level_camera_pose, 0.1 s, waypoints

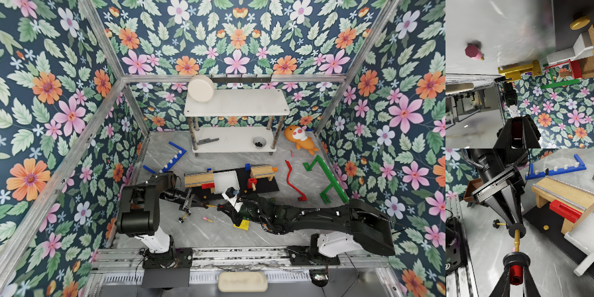R 6 758 287, -81 48 33, 47 22 85, 14. L -94 811 324, 86 49 -11, 25 -23 94, 13. Camera 908, 0 78 63, 100 0 0
R502689322419548533547522585014 L477703331586549489525477594013

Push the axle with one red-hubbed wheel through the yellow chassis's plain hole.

R512694322429561534558525578000 L477703331586550489525477594000
